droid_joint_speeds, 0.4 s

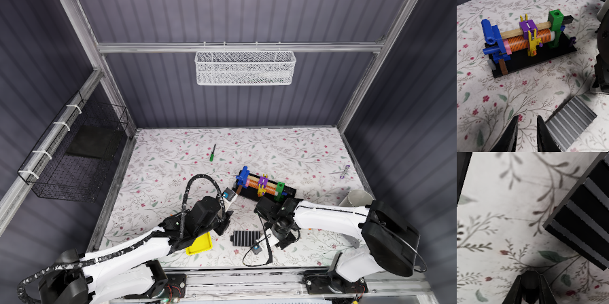R joints 52 87 44 -47 0 -70, 141 -120 20, 0 1 -100, 86 52 1, 20. L joints -54 60 32 -10 -6 -5, 207 56 134, 55 -56 -61, -72 -70 -1, 21. Camera -123 62 872, 63 -1 -78, -2 -100 0

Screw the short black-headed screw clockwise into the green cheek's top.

[0.04, -0.35, 0.14, -0.23, 0.26, 0.30, 1.00, 0.00, 0.00, 0.00, 0.00, 0.00, 0.00, 0.78]
